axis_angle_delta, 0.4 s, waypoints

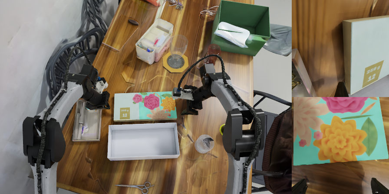R 456 -203 31, 0 53 -85, 100 -6 -4, 93. L 448 144 41, -5 -40 -92, -4 -91 40, 0. Camera 79 -26 897, 44 -1 -90, -3 -100 -1

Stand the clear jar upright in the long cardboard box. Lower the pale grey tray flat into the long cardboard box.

right position: -11.1 -5.2 8.5; rotation: -0.44 0.14 -0.89 34.5
left position: -4.9 4.6 4.7; rotation: 0.15 -0.33 -0.93 40.7; gripper: 3.0
